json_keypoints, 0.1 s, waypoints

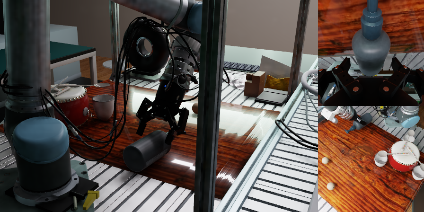R 258 -135 57, -62 7 -78, -11 -99 0, 89. Camera -516 -587 507, 81 45 -37, 49 -87 0
{"arm": {"points": [331.9, -143.5, 151.3, 263.7, -81.3, 57.3, 252.0, -189.6, 57.2]}}

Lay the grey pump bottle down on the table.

{"arm": {"points": [331.1, -142.7, 145.7, 263.2, -80.5, 51.3, 251.7, -188.9, 51.2]}}
